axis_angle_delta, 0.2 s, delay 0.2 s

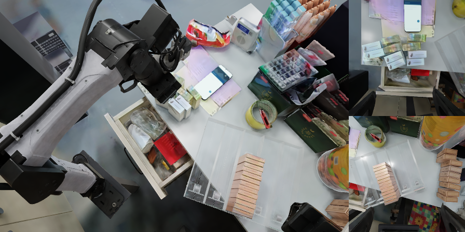R 273 -243 766, 48 2 -88, 2 -100 -2, 92. L 337 196 686, 31 -6 -95, -15 -99 1, 77. Camera 150 -1 1218, 25 20 -95, 64 -77 0

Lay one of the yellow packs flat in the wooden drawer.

left position: 6.9 -4.8 -6.9; rotation: 0.25 0.84 -0.48 9.9; gripper: 7.2
